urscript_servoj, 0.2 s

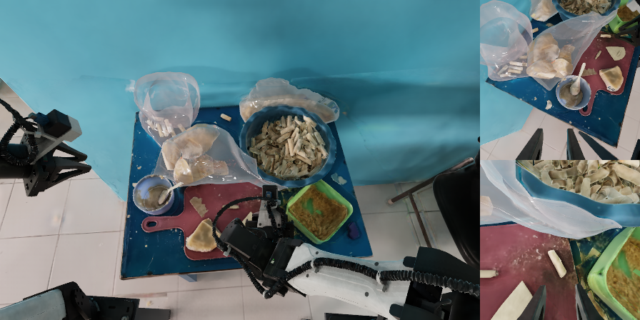R joints 65 96 42 -13 46 52, 242 -79 52, 76 -7 -65, 1 -99 11, 30. L joints 23 76 72 -78 44 78, 260 296 237, 37 -59 -72, -85 -53 0, 23. Camera 29 -20 735, 46 3 -89, 6 -100 0
servoj([1.1272, 1.6805, 0.7306, -0.2341, 0.7995, 0.9066]) # right
rq_move(174) # right
servoj([0.4077, 1.3275, 1.2592, -1.3613, 0.7665, 1.3692]) # left
rq_move(192) # left

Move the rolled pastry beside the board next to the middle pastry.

servoj([1.1269, 1.6761, 0.7354, -0.2393, 0.7970, 0.9037]) # right
rq_move(173) # right
rq_move(190) # left
